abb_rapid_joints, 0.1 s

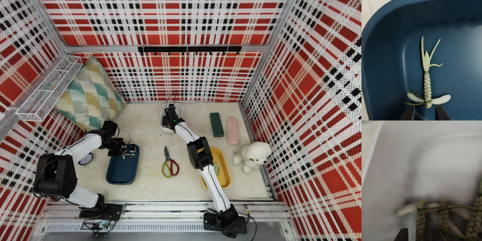R joints 32 155 132 -20 0 26, 585 54 27, 62 39 -68, 21 -92 -33, 21. L joints 0 91 57 -45 11 89, 305 272 58, 16 -19 -97, -99 -1 -17, 18. Camera -72 -103 892, 61 5 -79, 8 -100 0
T_ROB_R: MoveAbsJ [31.7,154.8,132.4,-20.5,-0.4,25.6], vmax, fine, tool0;
T_ROB_R: g_MoveTo 20.7;
T_ROB_L: MoveAbsJ [-0.4,91.3,56.9,-45.3,10.7,89.0], vmax, fine, tool0;
T_ROB_L: g_MoveTo 18.3;

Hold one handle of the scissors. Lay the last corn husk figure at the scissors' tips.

T_ROB_R: MoveAbsJ [31.7,135.8,117.0,-19.0,-0.4,21.7], vmax, fine, tool0;
T_ROB_R: g_MoveTo 20.6;
T_ROB_L: g_MoveTo 18.2;
